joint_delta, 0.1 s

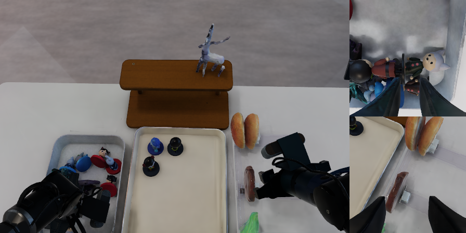R joints 24 72 -52 0 40 -1, 294 -175 183, 51 24 -83, 42 -91 -1, 42. L joints -23 80 -40 20 56 62, 219 280 81, 11 25 -96, -99 11 -8, 19. Camera 5 -12 866, 52 7 -85, 6 -100 -4

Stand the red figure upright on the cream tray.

R500500500500500500501 L517520521509442501499
